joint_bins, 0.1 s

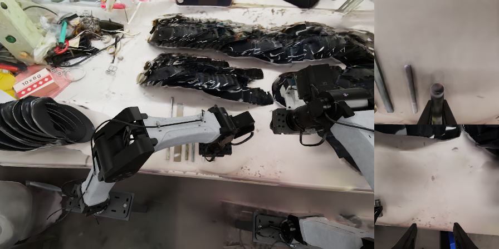R joints 14 81 70 -64 0 7, 283 -230 163, 24 6 -97, 13 -99 -3, 49. L joints -58 123 91 -57 0 -66, 217 -47 24, 1 -2 -100, 13 -99 2, 14. Camera -1 3 733, 40 7 -91, 15 -99 -1

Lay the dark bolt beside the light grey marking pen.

128 128 128 128 128 128 136 128 128 128 128 128 128 0
